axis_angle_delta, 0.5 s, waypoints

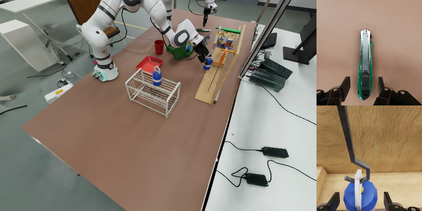R 710 -124 128, 73 3 -69, 4 -100 0, 82. L 439 640 76, 0 0 -100, 36 -93 0, 53. Camera 814 -1087 757, -30 51 -80, 87 50 -1

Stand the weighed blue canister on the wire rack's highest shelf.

right position: -0.1 0.1 0.0; rotation: 0.11 -0.99 -0.13 0.7; gripper: 4.2
left position: -0.1 0.0 -2.2; gripper: 5.2
